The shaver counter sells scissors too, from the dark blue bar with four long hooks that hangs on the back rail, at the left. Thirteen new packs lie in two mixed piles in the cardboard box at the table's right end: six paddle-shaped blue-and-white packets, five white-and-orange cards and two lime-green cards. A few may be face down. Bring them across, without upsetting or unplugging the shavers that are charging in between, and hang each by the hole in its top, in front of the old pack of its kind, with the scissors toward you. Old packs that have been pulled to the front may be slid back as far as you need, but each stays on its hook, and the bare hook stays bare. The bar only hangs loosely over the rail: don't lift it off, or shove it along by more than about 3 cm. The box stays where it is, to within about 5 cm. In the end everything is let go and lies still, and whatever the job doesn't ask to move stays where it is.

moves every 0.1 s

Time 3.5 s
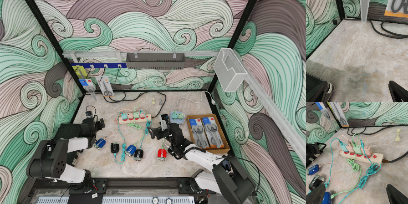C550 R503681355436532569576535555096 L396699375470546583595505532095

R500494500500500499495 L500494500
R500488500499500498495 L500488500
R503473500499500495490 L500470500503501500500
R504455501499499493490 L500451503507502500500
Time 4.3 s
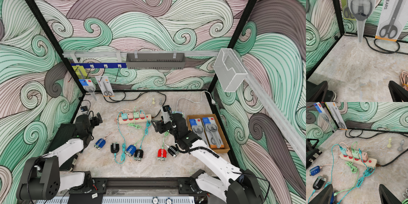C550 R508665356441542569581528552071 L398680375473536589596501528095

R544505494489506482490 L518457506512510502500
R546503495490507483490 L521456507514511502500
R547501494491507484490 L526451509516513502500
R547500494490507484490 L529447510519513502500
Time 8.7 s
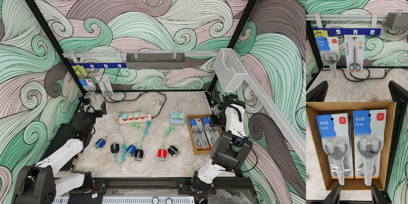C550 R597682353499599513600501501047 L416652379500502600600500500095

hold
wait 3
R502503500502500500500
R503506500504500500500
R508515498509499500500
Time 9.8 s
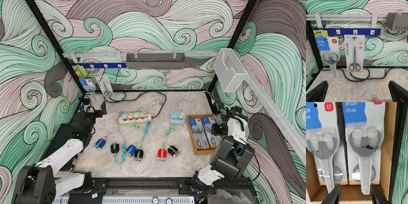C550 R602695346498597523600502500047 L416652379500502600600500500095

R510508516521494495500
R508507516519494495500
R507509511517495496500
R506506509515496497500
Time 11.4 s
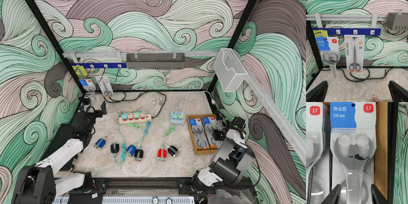C550 R608704349503590543600495504047 L416652379500502600600500500095

R495499503504499501500
R496499503503499501500
R498497503503499500500
R499496503
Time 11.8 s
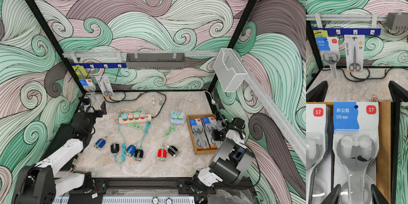C550 R607705349501589545600496505047 L416652379500502600600500500095

R499497501
hold
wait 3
R500503499
R500504499499500501500
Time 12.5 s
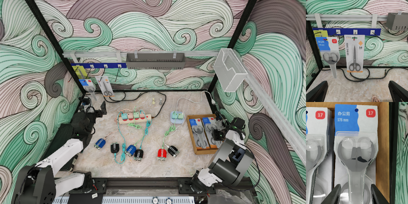C550 R607704350502588547600495505047 L416652379500502600600500500095

R500506500498500502500
R500508501498500502500
R500509501497500502500
R500509501497500502500
R501508501497500502500
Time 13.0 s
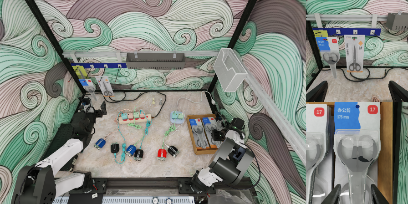C550 R606705349501589545600497506047 L416652379500502600600500500095

R502506500
R502505501
R502504501
R502504501
R502503501
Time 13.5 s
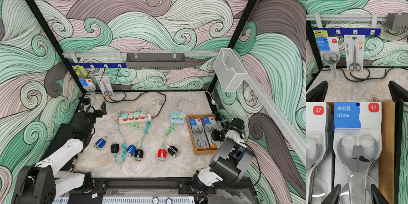C550 R606706349500590545600497506047 L416652379500502600600500500095

R502503501
R502502502
R502500502
R502498501
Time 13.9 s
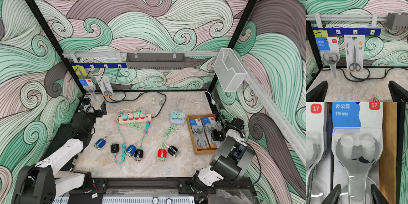C550 R606707349499590544600498506047 L416652379500502600600500500095

hold
hold
hold
hold
R500500500500500500495
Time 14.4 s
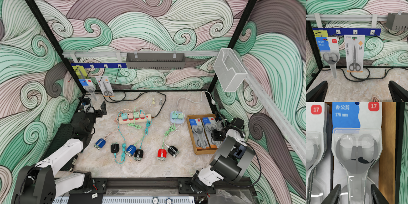C550 R606707350499590544600498506046 L416652379500502600600500500095

R500500500500500500495
R500500500500500500490
R500500500500500500490
R500500500500500500490
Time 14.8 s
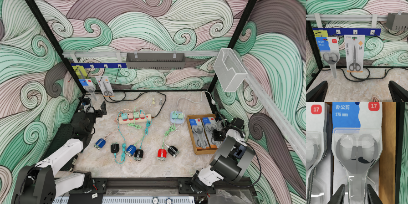C550 R606707350499590544600498506033 L416652379500502600600500500095

R500500500500500500490
R500500500500500500490
R500500500500500500490
R500500500500500500495
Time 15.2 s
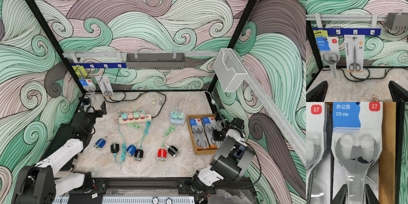C550 R606707350499590544600498506029 L416652379500502600600500500095

R500500500500500500495
R500500500500500500495
R500500500500500500505
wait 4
R500494500 L503499499500500498500
R500488500 L507498498500501496500
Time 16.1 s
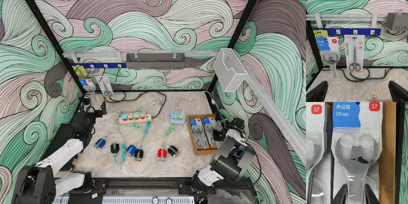C550 R606707349499590543600499506029 L416652379500502600600499500095

R498473501501499498500 L514496494500501491500
R496461502503498496500 L522494491500502487500
R496463501503498496500 L518496492500501488500
R492459502505495493500 L517497492499501486500
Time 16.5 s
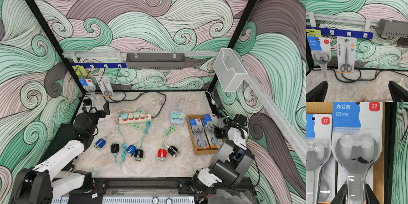C550 R606697350500589545600496506029 L423649377504499600599490496095

R488460502505493491500 L518499492498500483500
R486461502505492490500 L521498491498501483500
R485456504507490487500 L523496490498501481500
R485455506508489486500 L522495490498501480500
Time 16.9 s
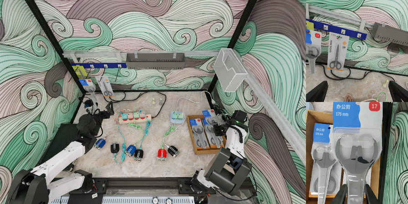C550 R602686351504586550598487515029 L431648374508499600596474492095

R486460505508490486500 L520495491498501481500
R484459506509489485500 L521493491498501480500
R483458506509488485500 L522492490498500479500
R485462506509490486500 L520493491498500481500
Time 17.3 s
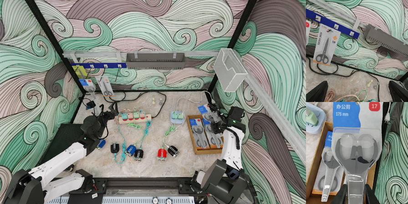C550 R596675353507582558593474525029 L440646371512499599589456489095

R482462509511488485500 L522493491497500480500
R477465510512487485500 L523492490497500478500
R481471509510489487500 L519493492497500482500
R478472511512488487500 L520496494497500481500
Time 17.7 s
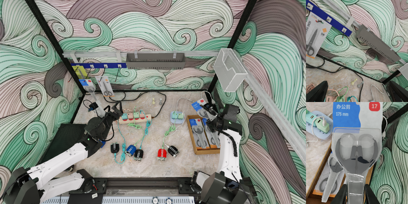C550 R588667355507576564586462536029 L448642367515497599578439486095

R476472514513487486500 L522498496496500480500
R479476514513489488500 L521500497496500484500
R477476514514488488500 L523500501496499482500
R475477514515488488500 L524500504496498480500
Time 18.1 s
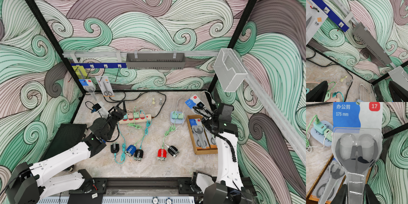C550 R579662358504569572576451543029 L456641366516497599567426487095

R478480513513490489500 L522501504497498483500
R475476514515489489500 L524501506497497481500
R475473516517489489500 L525499508498496479500
R477476514516490491500 L523498508498496481500
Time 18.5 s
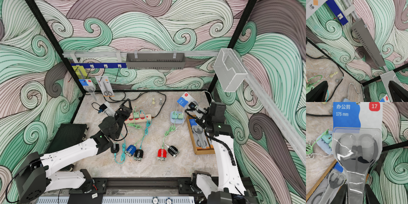C550 R569657361498562578564441549029 L465642368515498599553416490095

R474475515517489491500 L522499510498496481500
R472474516519489490500 L519499512499495481500
R474476515517490491500 L517499511499495484500
R471477516519490492500 L514502512499495488500
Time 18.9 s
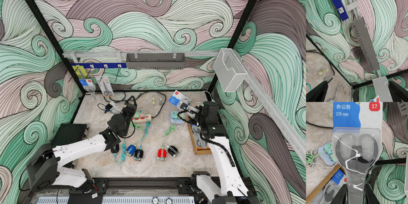C550 R559654365490554583552431551029 L471641371511497599539408493095

R469478517521490493500 L510501514499495490500
R472481516520491494500 L508500514499495492500
R470481516521491495500 L505502514499496495500
R468480518523491495500 L501504513499496498500
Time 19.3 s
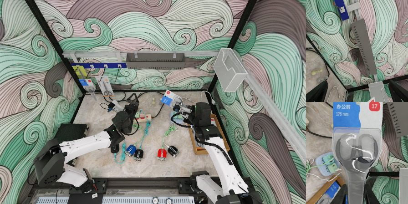C550 R549654368482545587542423548029 L474640374508497600532405494095

R467482518522491496500 L500505512499497499500
R465483519523491497500 L500505511499497500500
R464482520524492498500 L499505510499497500500
R463481519524493498500 L499505509
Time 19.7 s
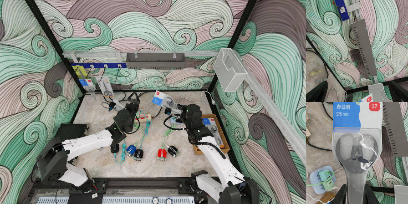C550 R536655372471535589532416543029 L474640376506497600531405495095

R462479518525493499500 L499505508
R463477518526494501500 L499505507
R462476518527494502500 L499505507
R461476517527495503500 L499506506
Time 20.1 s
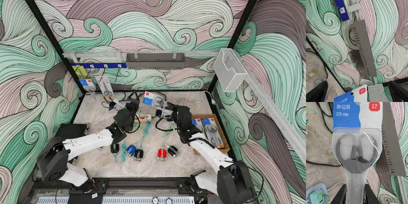C550 R522657377462522590525409533029 L474640377506496600531405495095

R461474516527496504500 L499506506
R463472514527497505500 L500507505
R474471510524499505500 L500506505
R480470508522500506500 L500506504
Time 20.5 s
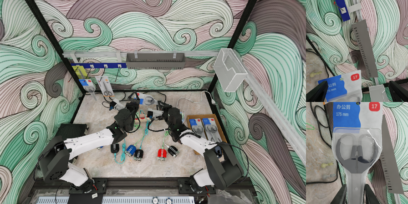C550 R509659382455510589523405522029 L474641378505497600531405496095

R483468507521501506500 L499503502
R483470506520501507500 L499500501
R485471505518500506500
R489468504517501507500
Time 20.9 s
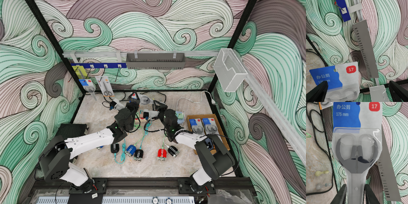C550 R503660384453503588522404515029 L474641379505497600531405496095

R492466504516501507500
R496468502513502507500
R496472501512502507500
R496475501511502506500
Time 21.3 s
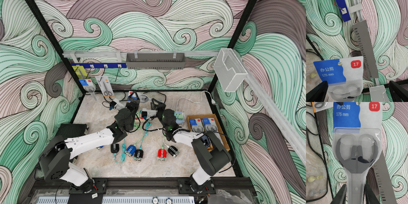C550 R500657385452496588524403508029 L474641379505497600531405496095

R494477502511501506500
R494478502510501506500
R497477501510501506500
R499476499509502506500
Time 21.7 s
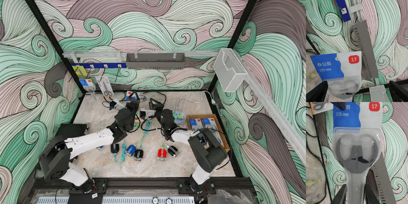C550 R497657386451493587524403506029 L474641379505497600531405496095

R501476498509502506500
R502477498508502505500
R502478499508502505500
R502479499507502505500
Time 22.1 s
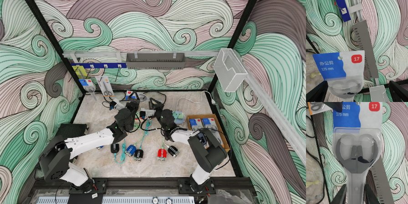C550 R497655386452491587525403503029 L474641379505497600531405496095

R502481499506502505500
R502485499505501504500
R502491499503501503500
R501496499
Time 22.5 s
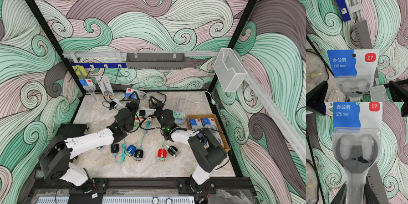C550 R497651386453484587528404498029 L474641379505497600531405496095

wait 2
R500503500
R500503500
R500503500
R500503500
R500503500
R500503500
R500503500
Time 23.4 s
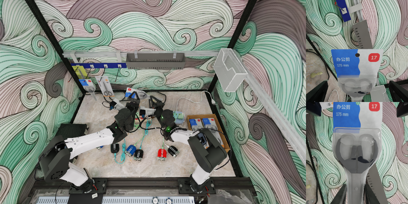C550 R498650386454483587529404497029 L474641379505498600531405496095

R500503500
R500503500 L501501504500499501500
R500503500 L501502508
R500503500 L501503512500498501500
R500503500 L501502513500497501500
R500502500 L501500511
